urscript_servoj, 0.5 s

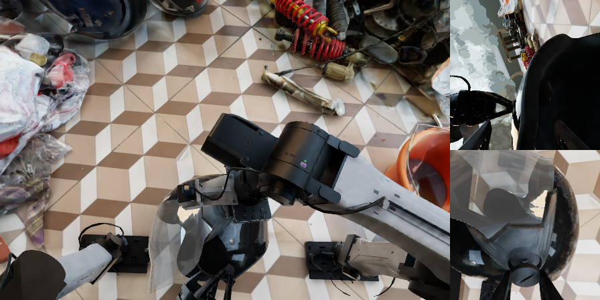R joints 62 94 101 -85 -18 -35, 106 0 245, -18 33 -93, 98 17 -13, 31. L joints -127 97 67 -86 -79 -10, -14 13 217, 84 -52 -17, 1 32 -95, 68. Camera 54 4 725, 32 2 -95, 3 -100 -1
servoj([1.0815, 1.6387, 1.7587, -1.4774, -0.3145, -0.6048]) # right
rq_move(171) # right
servoj([-2.2090, 1.6960, 1.1646, -1.5009, -1.3834, -0.1818]) # left
rq_move(71) # left

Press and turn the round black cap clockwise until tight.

servoj([1.0855, 1.6311, 1.7451, -1.4558, -0.3156, -0.6031]) # right
rq_move(190) # right
servoj([-2.2090, 1.6960, 1.1646, -1.5006, -1.3834, -0.1806]) # left
rq_move(129) # left
